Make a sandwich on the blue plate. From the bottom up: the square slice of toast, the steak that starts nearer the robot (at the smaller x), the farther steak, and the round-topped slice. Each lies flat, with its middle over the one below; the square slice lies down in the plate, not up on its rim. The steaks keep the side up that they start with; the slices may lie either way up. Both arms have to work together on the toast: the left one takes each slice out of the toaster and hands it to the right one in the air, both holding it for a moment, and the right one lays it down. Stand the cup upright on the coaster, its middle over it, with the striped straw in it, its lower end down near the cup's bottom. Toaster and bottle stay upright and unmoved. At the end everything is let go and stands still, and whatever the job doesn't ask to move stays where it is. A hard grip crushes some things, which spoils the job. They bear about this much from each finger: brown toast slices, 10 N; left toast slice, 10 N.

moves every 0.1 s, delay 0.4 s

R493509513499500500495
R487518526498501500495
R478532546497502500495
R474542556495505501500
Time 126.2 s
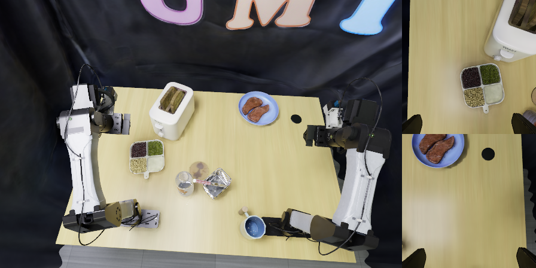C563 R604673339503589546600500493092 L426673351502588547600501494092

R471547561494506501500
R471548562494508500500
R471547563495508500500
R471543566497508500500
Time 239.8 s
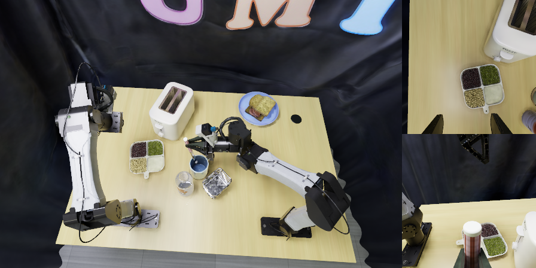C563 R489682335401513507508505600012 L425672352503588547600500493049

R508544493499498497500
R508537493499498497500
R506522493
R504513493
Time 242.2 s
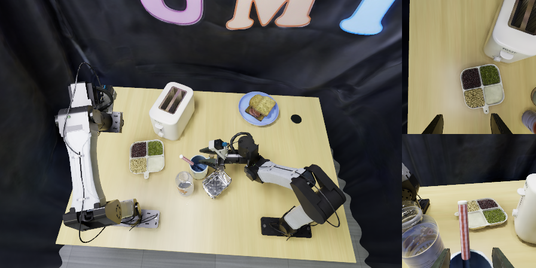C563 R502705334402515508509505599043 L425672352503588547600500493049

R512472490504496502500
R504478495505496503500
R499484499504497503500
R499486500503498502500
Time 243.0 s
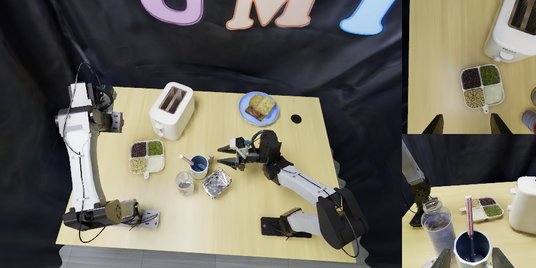C563 R517697331401515506507506600043 L425672352503588547600500493049

R500495500
R500497500
hold
hold
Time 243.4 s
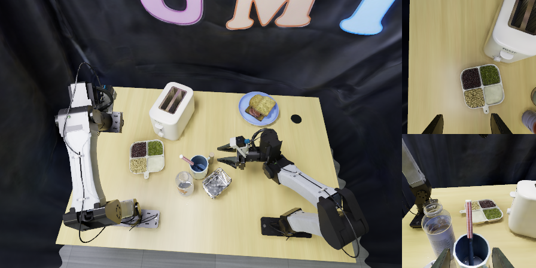C563 R517695331401514506506504600043 L425672352503588547600500493049

hold
hold
hold
hold
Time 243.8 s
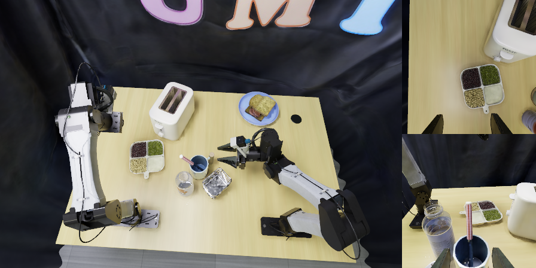C563 R517694331401514506506503600043 L425672352503588547600500493049

hold
hold
hold
hold
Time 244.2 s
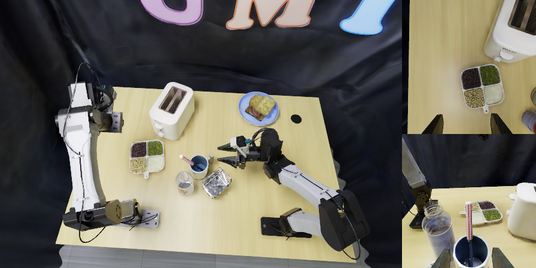C563 R517694331401514506506503600043 L425672352503588547600500493049

hold
hold
hold
hold
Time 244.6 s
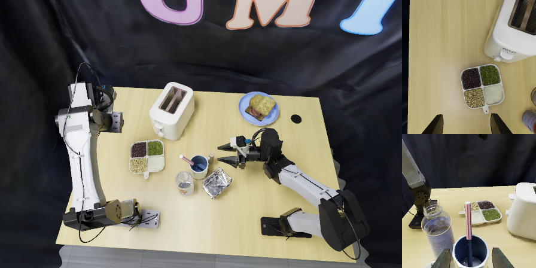C563 R517694331401514506507503600043 L425672352503588547600500493049

done
